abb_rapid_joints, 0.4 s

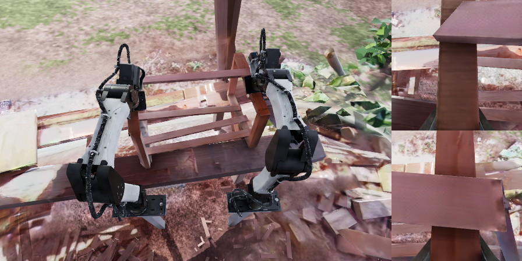R joints -4 91 85 -46 -7 -11, 421 -237 238, 61 8 -79, 16 -99 2, 40. L joints -7 78 78 -59 -16 -10, 334 238 248, 52 21 -83, 17 -97 -15, 38. Camera -182 10 914, 50 -2 -86, -4 -100 0
T_ROB_R: MoveAbsJ [-3.9,91.0,84.7,-46.3,-7.1,-11.2], vmax, fine, tool0;
T_ROB_R: g_MoveTo 40.3;
T_ROB_L: MoveAbsJ [-6.5,78.3,78.4,-59.4,-15.9,-9.5], vmax, fine, tool0;
T_ROB_L: g_MoveTo 38.1;

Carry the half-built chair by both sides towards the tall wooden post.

T_ROB_R: MoveAbsJ [-3.8,91.4,85.1,-47.6,-7.0,-11.2], vmax, fine, tool0;
T_ROB_R: g_MoveTo 55.3;
T_ROB_L: MoveAbsJ [-6.6,78.3,78.6,-59.8,-15.9,-9.5], vmax, fine, tool0;
T_ROB_L: g_MoveTo 53.1;
